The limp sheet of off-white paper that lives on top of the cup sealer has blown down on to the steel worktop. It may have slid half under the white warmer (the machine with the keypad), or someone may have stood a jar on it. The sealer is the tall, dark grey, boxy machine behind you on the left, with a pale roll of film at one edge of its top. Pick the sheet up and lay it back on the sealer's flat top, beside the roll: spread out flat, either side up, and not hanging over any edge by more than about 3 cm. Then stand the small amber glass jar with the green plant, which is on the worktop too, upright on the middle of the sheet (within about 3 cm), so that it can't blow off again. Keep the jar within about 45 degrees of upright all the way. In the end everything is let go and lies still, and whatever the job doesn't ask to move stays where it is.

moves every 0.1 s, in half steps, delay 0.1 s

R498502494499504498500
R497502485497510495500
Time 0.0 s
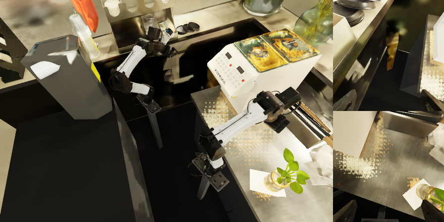C555 R598690359539587529559501419095 L494689502568558545559493420094

R493506469495522489500
R488502452495532482500
R486498442494542475500
R489496436495546472500
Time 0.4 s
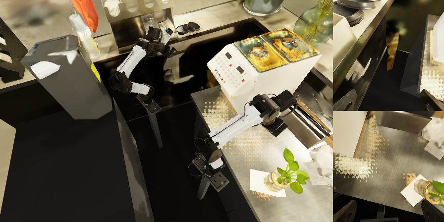C555 R596693354546586521549495413095 L494689502568558545559493420094

R496498435495550469500
R500500434497552468500
R500498434499552467500
R500496434502552464500
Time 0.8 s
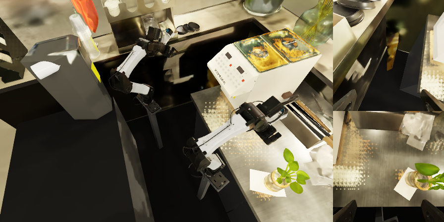C555 R593695344560580507528487405095 L494689502568558545559493420094

R502494433503552463500
R500494434505552462500
R513502442503552463500
R523510449503554466500
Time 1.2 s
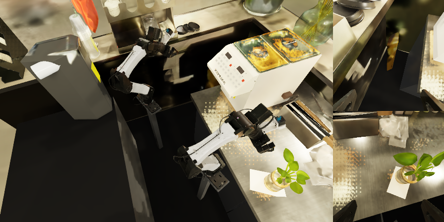C555 R592697335572569492503485401095 L494689502568558545559493420094

R545526463501554470500
R562538476500554473500
R556528485501544477500
R555532488500544476500
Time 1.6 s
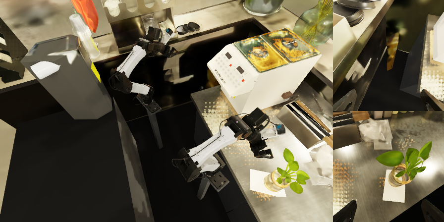C555 R598706332573563474480484403095 L494689502568558545559493420094

R552534488499544471500
R542532487499538474500
R538538485497540468500
R537542483496544463500
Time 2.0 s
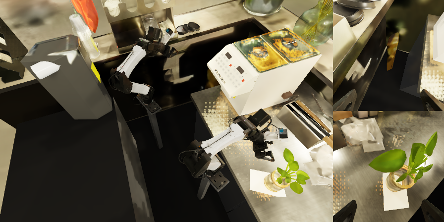C555 R604715331571558460463483409095 L494689502568558545559493420094

R530532486497536468500
R522534482495538465500
R517532478493538456500
R511524480493532463500
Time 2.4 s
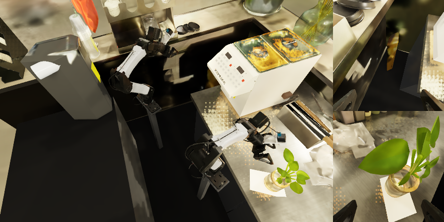C555 R608725330570548447447485417095 L494689502568558545559493420094

R502528479492530461500
R499514478493528456500
R495520479491526460500
R491516477491522463500
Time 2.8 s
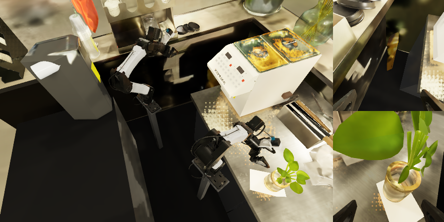C555 R608733327568537437436488424095 L494689502568558545559493420094

R492504481493518463500
R490498483493516466500
R491496484492514471500
R491498487492512474500
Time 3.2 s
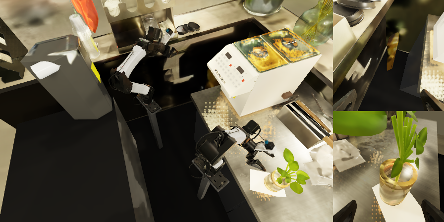C555 R607736325568527432430496429095 L494689502568558545559493420094

R491496487492510479500
R489496488492508481500
R489494488492508481500
R488496489490508483500
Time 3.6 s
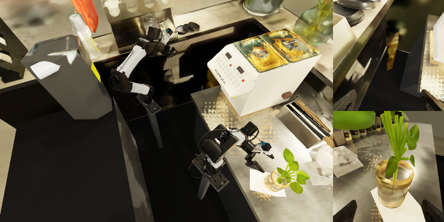C555 R607737323567521429428500431095 L494689502568558545559493420094

R489494491492508486500
R493492493493506490500
R493490493494504492500
R494490495494504495500
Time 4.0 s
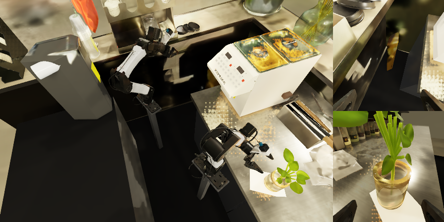C555 R606738323567518428426503432095 L494689502568558545559493420094

R494492495492504496500
R494490495493502497500
R494492495493502500500
R495494496493502500500
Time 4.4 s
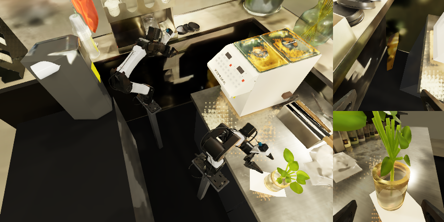C555 R606737322567516427426504433095 L494689502568558545559493420094

R496496498
R499498498
hold
hold
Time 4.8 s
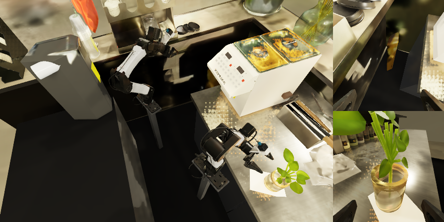C555 R605736322566514426425503433095 L494689502568558545559493420094

hold
R503504498
R505506497
R509510491
R511514488
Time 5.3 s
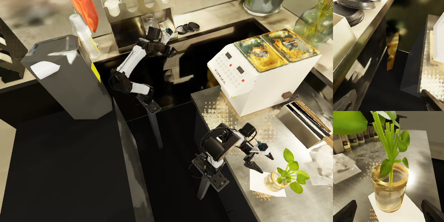C555 R606737322566513427426501433095 L494689502568558545559493420094

R517516483
R524514486506498498500
R530514486509496499500
R535512490509492496500
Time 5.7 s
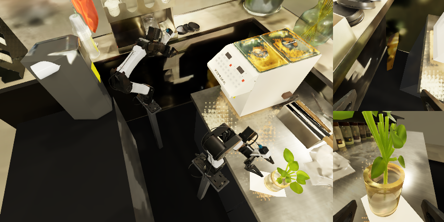C555 R606740317564513424423498436095 L494689502568558545559493420094

R540512487509492496500
R544510486509490496500
R553506482510490493500
R555504481510488490500
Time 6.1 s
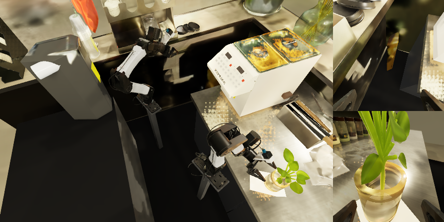C555 R609743312562515423422497437095 L494689502568558545559493420094

R548500488508488490500
R544494493508486487500
R540492494506488488500
R534494493508488490500
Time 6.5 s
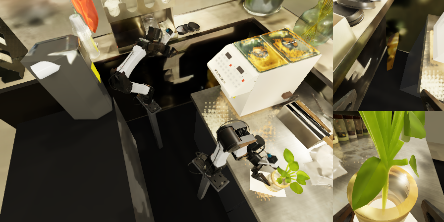C555 R614745308563516424423497436095 L494689502568558545559493420094

R531494495506490491500
R530492494506490491500
R525494497506492491500
R527492496506492491500
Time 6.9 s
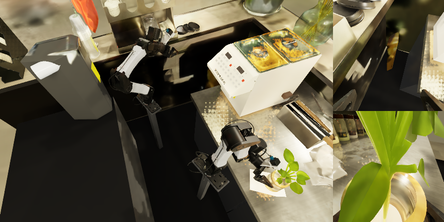C555 R616746306564516425424498435095 L494689502568558545559493420094

R527492496503494490500
R528492495503494490500
R524490500503494490500
R521486502505492489500
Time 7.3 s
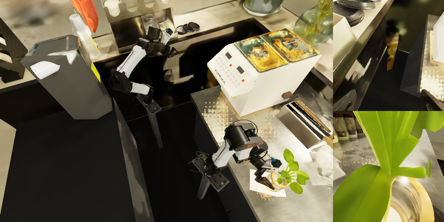C555 R618747305564516425424498435095 L494689502568558545559493420094

R519486506505492489460
R519486506505492489460
R514488502504496492460
R514488502503496490460
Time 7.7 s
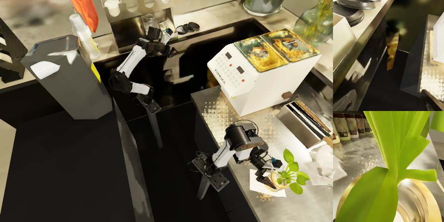C555 R618747305565516426425498434086 L494689502568558545559493420094

R514488502503496490460
R512486504503496490490
R512488504504498492490
R510488503504498492490
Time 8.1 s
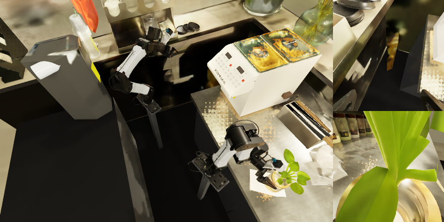C555 R619747305565516426425498433086 L494689502568558545559493420094

R508488504504498492490
R508488504504498492490
R508488504504498492490
R508488504504500492490
R507488503504500492490
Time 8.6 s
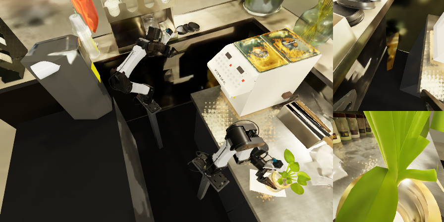C555 R619747305566516426426498433086 L494689502568558545559493420094

R505488504503500493490
R504490502501500494490
R500492500
R498492497
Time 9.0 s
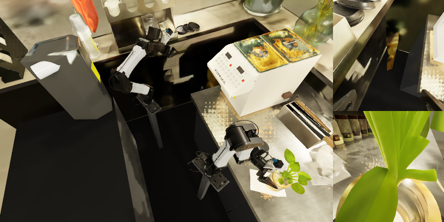C555 R620747306567517428427501432086 L494689502568558545559493420094

R498492497
R498492497
R498492497
R498492497
R498492497
R498492497
R498494497
R498496497
hold
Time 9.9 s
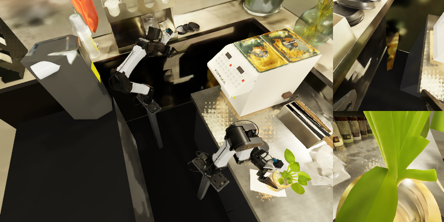C555 R620746305566515427426502433086 L494689502568558545559493420094

hold
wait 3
R501494502
R501484502
R508464494
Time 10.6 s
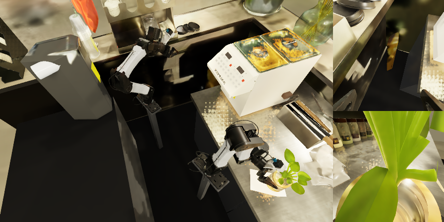C555 R620744305566515426425502433086 L494689502568558545559493420094

R515450490
R533462467502500506490
R549484451504498512490
R547510455503494518490
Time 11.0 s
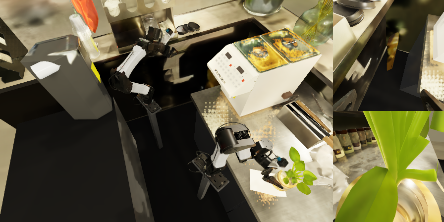C555 R624734300564512424423508437086 L494689502568558545559493420094

R549522455503488518490
R555528454503486515490
R564526448504484512490
R561516437503486508490
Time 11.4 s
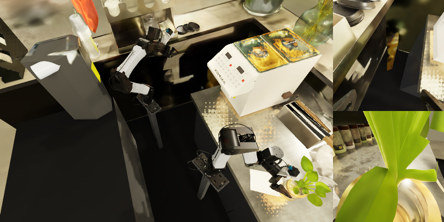C555 R629737290561516423421503438086 L494689502568558545559493420094

R559506439502484503490
R558502440502484499490
R553502436500484497490
R549502438499484496490
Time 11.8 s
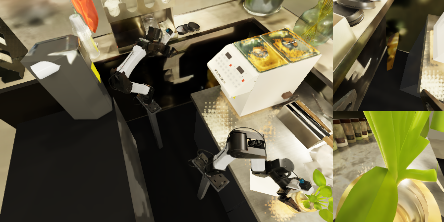C555 R634739277560519423421500438086 L494689502568558545559493420094

R544496444497484492490
R539488468498484490490
R537490483496484488490
R535494490498484487490
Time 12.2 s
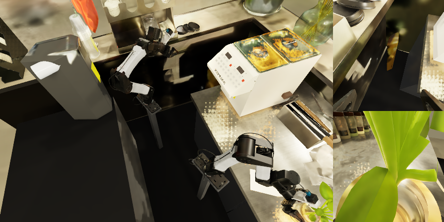C555 R635743268560521423421498438086 L494689502568558545559493420094

R535500490497486485490
R529496492497486485490
R525492494497490485490
R523486498496490483490
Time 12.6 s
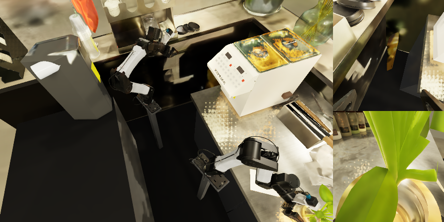C555 R637747267562521424423498436086 L494689502568558545559493420094

R524490503497490485490
R522496504498490487490
R521496502499490488490
R520500503500490490490
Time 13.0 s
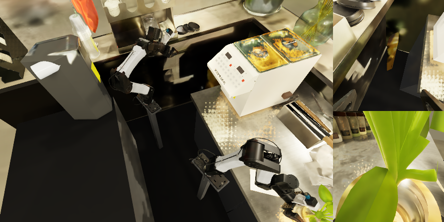C555 R638747266563518424423500436086 L494689502568558545559493420094

R518502505500490493490
R518502505501490494490
R516502506501490494490
R515504504502490496490
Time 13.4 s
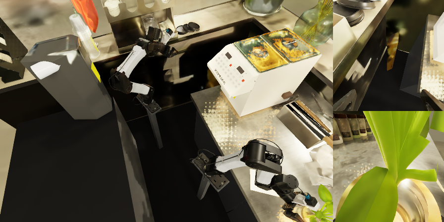C555 R638747266563517424423500436086 L494689502568558545559493420094

R515502504504490495490
R516502506504490495490
R513502505502490496490
R511502505502492496490
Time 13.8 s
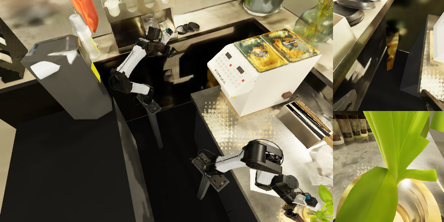C555 R639747266564516425424501435086 L494689502568558545559493420094

R506502505
R502504503
R501504502
R498504501
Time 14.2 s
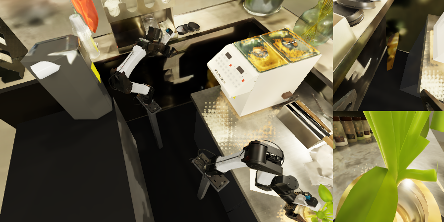C555 R640747267567515427426502433086 L494689502568558545559493420094

R498504501
R498504501
R498504501
R498504501
R498504501
R497504500
R497504500
R497504500501502502514
R498504501501502502509
